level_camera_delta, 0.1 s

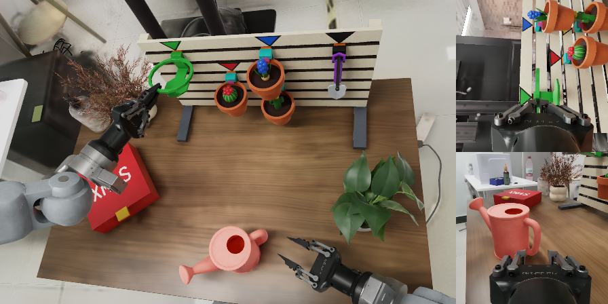R -74 782 100, -79 37 49, 52 0 85, 38. L -311 572 424, 54 11 84, -1 99 -12, 7. Camera 857, -23 89 39, 97 26 0

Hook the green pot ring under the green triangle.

R500500500500500500499 L500507499504500500493
